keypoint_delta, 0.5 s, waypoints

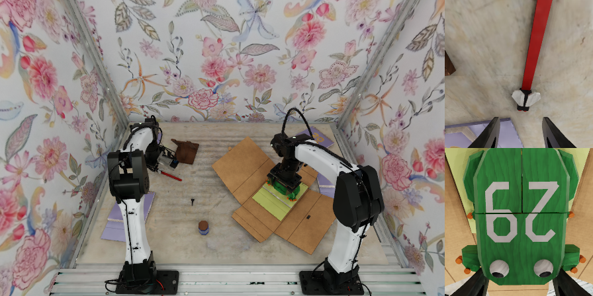R 236 790 451, -4 100 -9, 72 -3 -70, 64. L -294 842 591, -9 100 4, -29 1 -96, 45. Camera 878, 1 77 64, 100 -1 0

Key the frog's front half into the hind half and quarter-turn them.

R501506499521498486472504533 L497523500496498492499500501
